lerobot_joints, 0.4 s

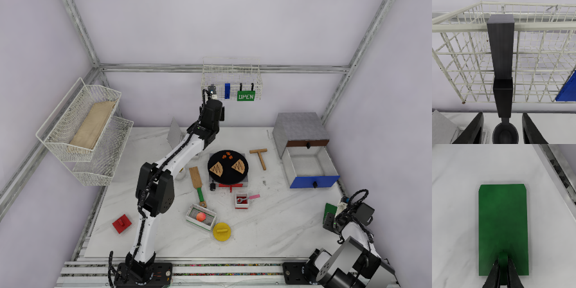R joints -45 62 19 -21 -8 -16, 181 -446 18, 42 -21 -88, -45 -89 0, 9. L joints -29 124 115 -4 -29 -7, 593 61 313, 98 -1 -19, 0 -100 1, 40. Camera -126 54 890, 65 -1 -76, 0 -100 1
{"right_j1.pos": -45.2, "right_j2.pos": 61.9, "right_j3.pos": 19.3, "right_j4.pos": -20.7, "right_j5.pos": -8.4, "right_j6.pos": -16.1, "right_grip.pos": 9, "left_j1.pos": -29.4, "left_j2.pos": 124.1, "left_j3.pos": 115.4, "left_j4.pos": -4.0, "left_j5.pos": -28.6, "left_j6.pos": -6.7, "left_grip.pos": 43}

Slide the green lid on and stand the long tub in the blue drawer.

{"right_j1.pos": -45.1, "right_j2.pos": 62.5, "right_j3.pos": 19.5, "right_j4.pos": -21.3, "right_j5.pos": -8.5, "right_j6.pos": -16.0, "right_grip.pos": 1, "left_j1.pos": -29.5, "left_j2.pos": 124.1, "left_j3.pos": 116.1, "left_j4.pos": -2.8, "left_j5.pos": -28.7, "left_j6.pos": -6.9, "left_grip.pos": 43}
